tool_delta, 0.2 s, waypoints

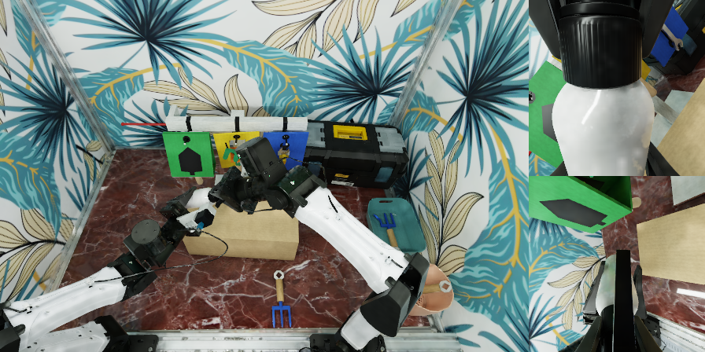R -100 567 392, -71 63 31, 62 77 -15, 29. L -160 629 424, 43 1 90, 57 77 -28, 53. Camera 896, 1 78 62, 100 -2 0

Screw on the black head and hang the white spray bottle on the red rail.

R498502501500498501489 L500500500500500500499
